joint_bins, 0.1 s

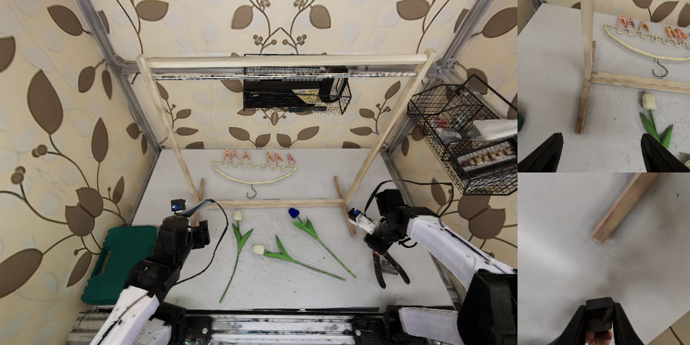R joints 0 79 47 -49 4 -43, 245 -317 64, 16 -7 -99, 66 -73 16, 24. L joints -15 40 27 -24 -12 -16, 263 273 152, 80 1 -60, 9 -99 11, 76. Camera -58 63 802, 64 1 -77, 1 -100 0

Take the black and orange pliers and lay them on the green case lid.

150 138 139 122 132 159 0 104 129 136 111 118 110 183
